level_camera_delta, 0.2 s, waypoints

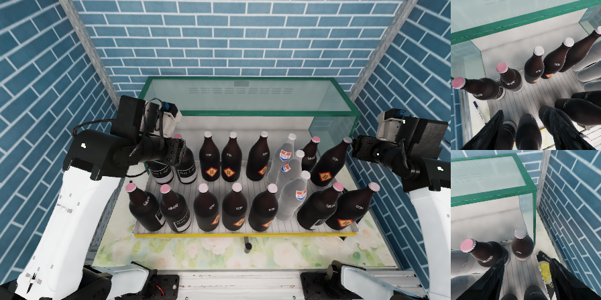R 440 431 393, 20 55 81, 97 0 -24, 59. L -140 415 361, 23 72 66, 94 0 -33, 60. Camera 798, 1 76 65, 100 -1 0

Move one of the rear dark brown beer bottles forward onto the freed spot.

R498505530495495501501 L500500500500500500499
